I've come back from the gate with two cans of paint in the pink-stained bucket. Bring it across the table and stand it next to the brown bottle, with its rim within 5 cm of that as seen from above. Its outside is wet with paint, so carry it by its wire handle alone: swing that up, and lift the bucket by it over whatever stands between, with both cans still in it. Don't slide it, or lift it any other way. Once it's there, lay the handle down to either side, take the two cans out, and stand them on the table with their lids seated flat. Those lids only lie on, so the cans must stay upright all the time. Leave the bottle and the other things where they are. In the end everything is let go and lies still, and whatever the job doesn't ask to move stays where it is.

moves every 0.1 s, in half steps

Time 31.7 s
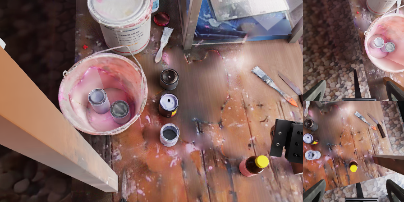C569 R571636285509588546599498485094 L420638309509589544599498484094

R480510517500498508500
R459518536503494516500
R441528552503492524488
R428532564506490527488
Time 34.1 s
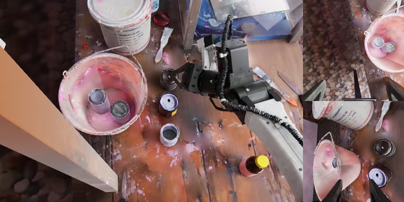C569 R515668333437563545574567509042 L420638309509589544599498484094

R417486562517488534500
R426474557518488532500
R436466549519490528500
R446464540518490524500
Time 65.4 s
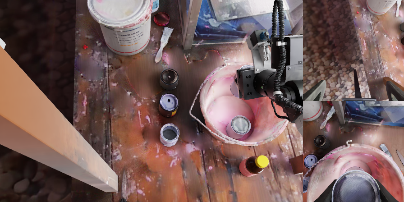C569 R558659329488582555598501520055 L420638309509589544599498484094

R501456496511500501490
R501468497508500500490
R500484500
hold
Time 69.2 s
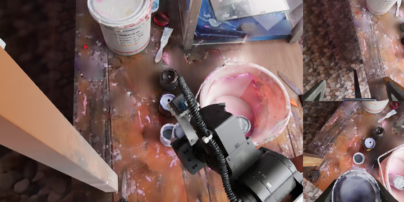C569 R514650288463580548579499562055 L420638309509589544599498484094

R465518434498492501490
R468534439499492503490
R473536446501494504490
R475542466504498507490
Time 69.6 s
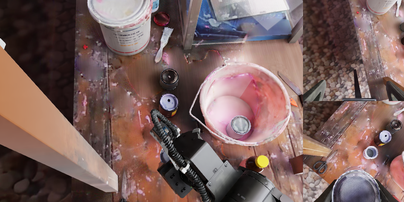C569 R509657278463583542574499568055 L420638309509589544599498484094

R479546486507504510490
R484546495508508512490
R488552502508508512490
R487552506511506513490
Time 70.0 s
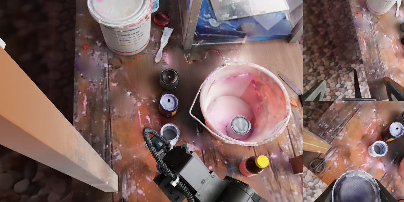C569 R507671274464584540573499568055 L420638309509589544599498484094

R488548510511506515490
R488550510511506515490
R485550511511506515490
R485548513511504513490
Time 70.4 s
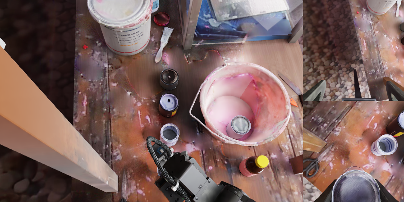C569 R508683274464584541574499568055 L420638309509589544599498484094

R485550511509504514490
R483550514508504512490
R487552511507504508490
R487534511505504509490
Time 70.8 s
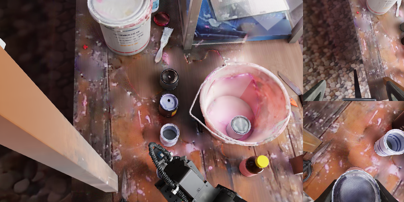C569 R508692274462582542574499568055 L420638309509589544599498484094

R488524510505504509490
R488520508505504509490
R492524507504504507490
R495528504501504504490
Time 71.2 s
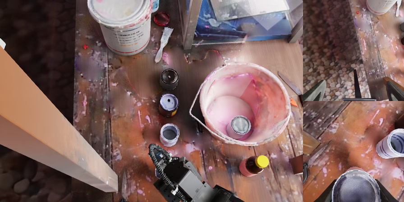C569 R507696275461581544574499568055 L420638309509589544599498484094

R496524501501504504490
R497520503502504506490
R496520501502504506490
R496522501
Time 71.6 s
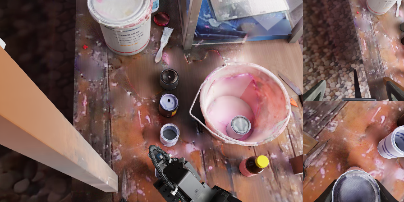C569 R507698275461581544574499568055 L420638309509589544599498484094

R496518501
R498512501
R498508501
R498506501
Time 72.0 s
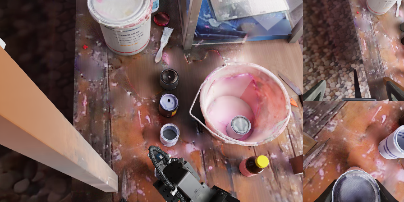C569 R506699275460580544574499568055 L420638309509589544599498484094

R500508500
R501508497
R501508497
hold
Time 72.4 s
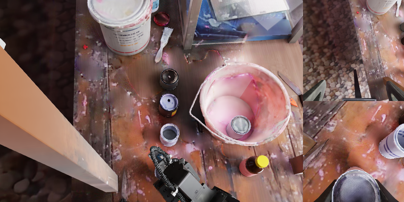C569 R506700275460580545575501567055 L420638309509589544599498484094

hold
hold
hold
R501502497499500498518
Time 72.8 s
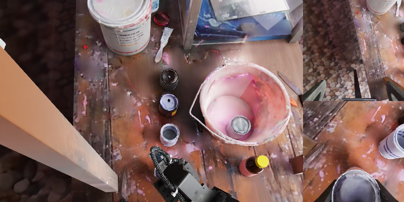C569 R506700275459579545575501566056 L420638309509589544599498484094

R501502497499500498518
R502502499499500498513
R504504499
R504504499
R504504499
R504504499
R504504499
R504502499
R504502499
R504502499
R504502499
R504502499
R503502497
hold
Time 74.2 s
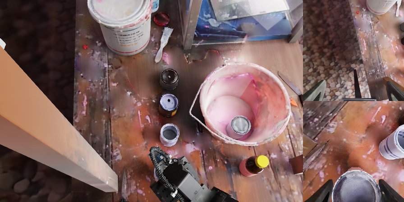C569 R506700275459579545575501566071 L420638309509589544599498484094

hold
hold
hold
hold
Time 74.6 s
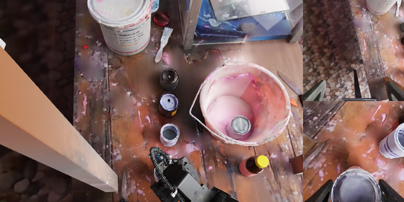C569 R506700275460580545575500566071 L420638309509589544599498484094

hold
R500476500
R500452500
R497404503
R490356509504500505500
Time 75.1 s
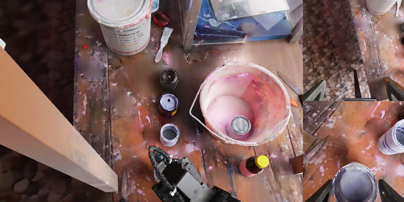C569 R507696275462582543575500566071 L420638309509589544599498484094

R500328515494508500500
R520334510477516488500
R561370514462522478505
R598410519451526471505
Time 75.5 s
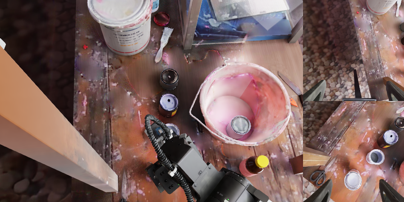C569 R506665282464582545580502560074 L420638309509589544599498484094

R618474515446524469506
R611506505447516471500
R596514497451508478500
R563506493464502486500
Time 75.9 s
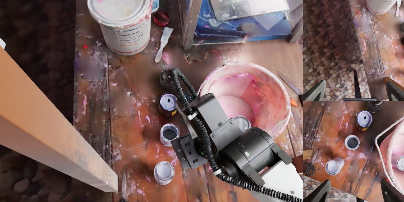C569 R524663289483594530589501546078 L420638309509589544599498484094

R557500501470502491500
R559498509470502491500
R566498523468504491500
R553500517473504494500
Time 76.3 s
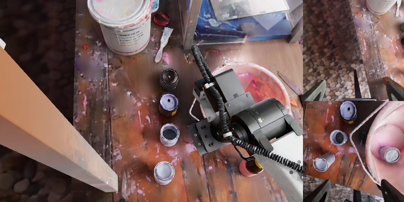C569 R535663295490597521592501540078 L420638309509589544599498484094

R554500510473504494506
R557498509473504494506
R567496521473506494500
R557500514477504495500
